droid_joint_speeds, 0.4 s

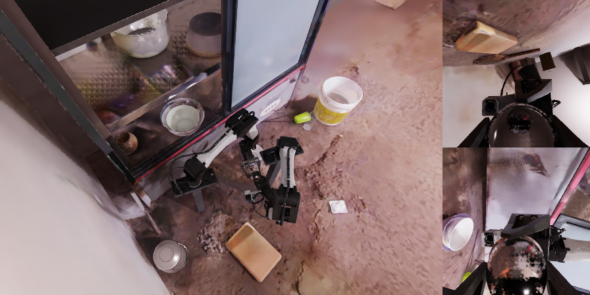R joints 151 178 73 -66 40 69, -17 -97 283, 97 18 -13, 8 27 96, 65. L joints -66 168 96 -61 55 -25, -2 -97 275, -91 2 -42, -14 -96 26, 67. Camera -445 258 1488, 48 -18 -86, -35 -94 0

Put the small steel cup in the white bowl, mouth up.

[0.00, 0.01, 0.01, -0.02, 0.00, 0.02, 0.04, 0.00, 0.00, 0.00, 0.00, 0.00, 0.00, 0.73]
